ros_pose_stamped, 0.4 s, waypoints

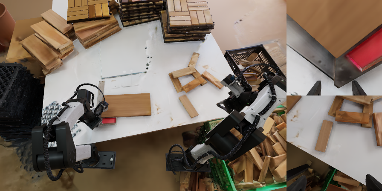R 252 -380 207, 41 37 -83, 67 -75 0, 84. L 186 256 24, 3 -1 -100, -63 -78 -1, 45. Camera -92 -32 871, 47 3 -88, 3 -100 -2
right_pose: {position: {x: 0.2516, y: -0.3805, z: 0.2073}, orientation: {x: -0.895, y: -0.342, z: -0.269, w: 0.102}}
right_gripper: {position: 0.0837}
left_pose: {position: {x: 0.1855, y: 0.2565, z: 0.0237}, orientation: {x: -0.942, y: 0.335, z: -0.014, w: 0.002}}
left_gripper: {position: 0.0447}

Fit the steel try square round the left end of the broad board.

right_pose: {position: {x: 0.2285, y: -0.2656, z: 0.1715}, orientation: {x: -0.865, y: -0.451, z: -0.204, w: 0.080}}
right_gripper: {position: 0.0836}
left_pose: {position: {x: 0.1720, y: 0.3024, z: 0.0907}, orientation: {x: -0.945, y: 0.324, z: -0.051, w: -0.014}}
left_gripper: {position: 0.0854}
